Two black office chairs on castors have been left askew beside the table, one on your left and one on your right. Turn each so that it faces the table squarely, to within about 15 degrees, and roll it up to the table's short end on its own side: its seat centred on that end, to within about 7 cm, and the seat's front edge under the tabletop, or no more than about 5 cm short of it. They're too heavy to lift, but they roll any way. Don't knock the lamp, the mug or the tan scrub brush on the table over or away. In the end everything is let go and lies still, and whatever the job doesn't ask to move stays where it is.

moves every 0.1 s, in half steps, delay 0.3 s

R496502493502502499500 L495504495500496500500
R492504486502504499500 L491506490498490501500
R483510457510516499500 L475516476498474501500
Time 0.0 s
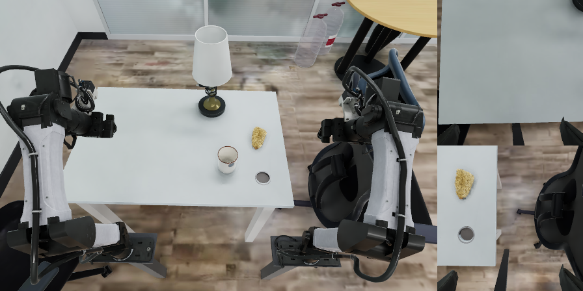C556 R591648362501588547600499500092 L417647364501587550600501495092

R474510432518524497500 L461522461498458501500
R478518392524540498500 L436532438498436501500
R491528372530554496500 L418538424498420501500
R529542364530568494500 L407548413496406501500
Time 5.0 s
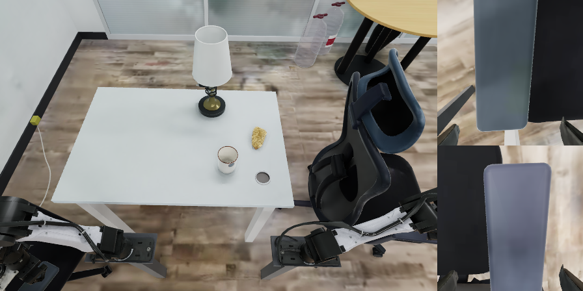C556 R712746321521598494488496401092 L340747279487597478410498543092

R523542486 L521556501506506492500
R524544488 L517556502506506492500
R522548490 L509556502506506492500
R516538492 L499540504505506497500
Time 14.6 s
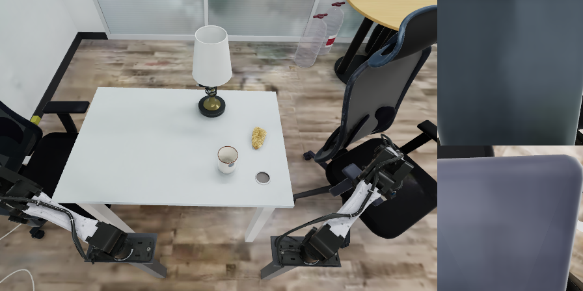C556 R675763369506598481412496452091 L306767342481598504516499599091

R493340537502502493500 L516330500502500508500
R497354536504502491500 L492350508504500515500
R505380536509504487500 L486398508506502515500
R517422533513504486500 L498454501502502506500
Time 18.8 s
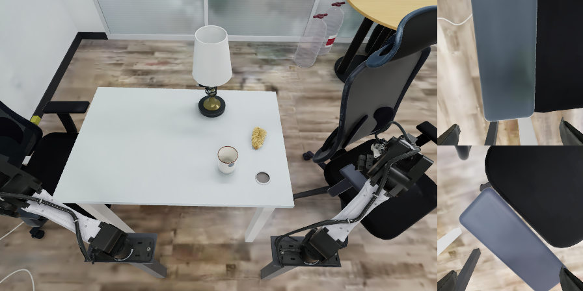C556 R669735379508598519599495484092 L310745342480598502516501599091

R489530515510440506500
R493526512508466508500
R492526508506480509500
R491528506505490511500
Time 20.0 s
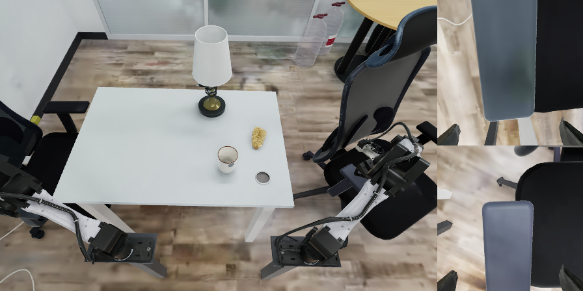C556 R666739382490597522588498548092 L310745342480598502516501599091

hold
R491524498
R483548498
R477568498
R470578497495502505500
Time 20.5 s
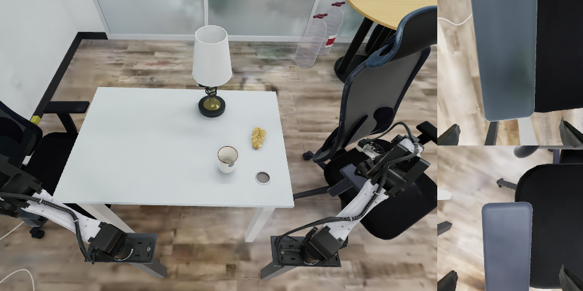C556 R666739383490597523588498548092 L310745342480598502516501599091

R473574501495502505500
R474568503495502505500
R473562507495502505500
R470560512
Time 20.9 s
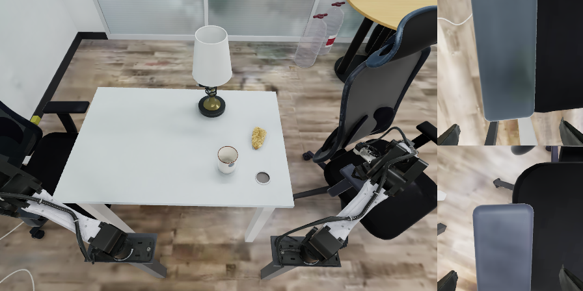C556 R667747383492597524588496548092 L310745342480598502516501599091

R474560519
R480556526
R488540526
R492524525
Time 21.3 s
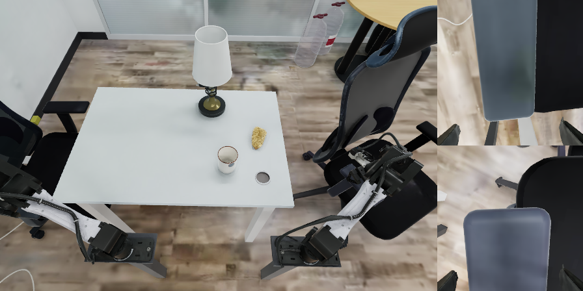C556 R665757383490597522588498547092 L310745342480598502516501599091

R495508522
R495502520
R492500517
R491502515
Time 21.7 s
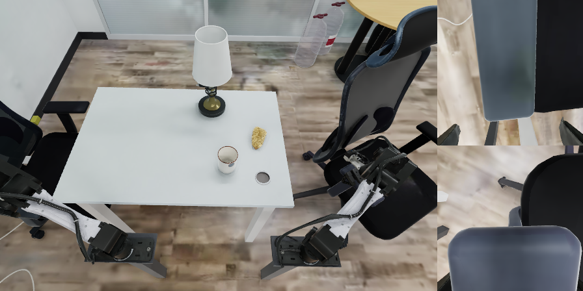C556 R664763384488597521588500547092 L310745342480598502516501599091

R491502515
R491502515
R491502513
R493502506
hold
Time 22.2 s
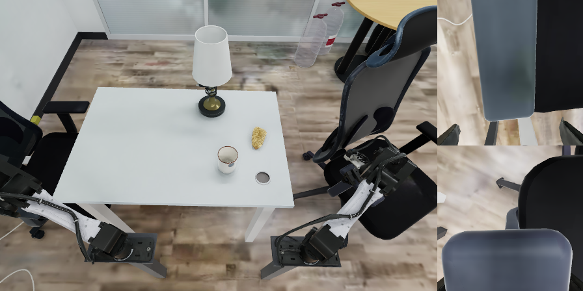C556 R664763385489597522588499547092 L310745342480598502516501599091

hold
R501502496
R501502496
R501502496
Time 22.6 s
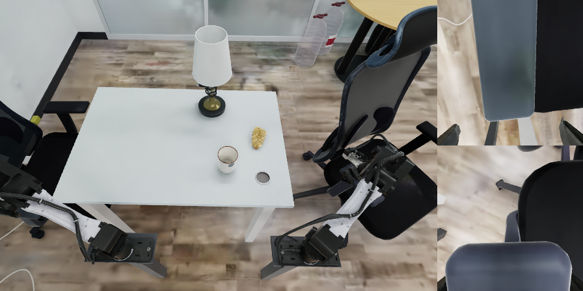C556 R663763387490597522588499547092 L310745342480598502516501599091

R501502496
R501502496
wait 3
R499502498499500498460
R499502498499500498460
R499502496499500498460
R501502496499500498460
R501502496499500498460
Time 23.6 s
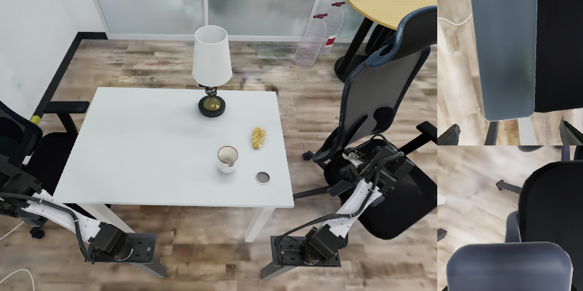C556 R663763387489597522588499547071 L310745342480598502516501599091

R499502496499500498460
R499502498499500498460
R523504476496514501490
R544504455494528502490
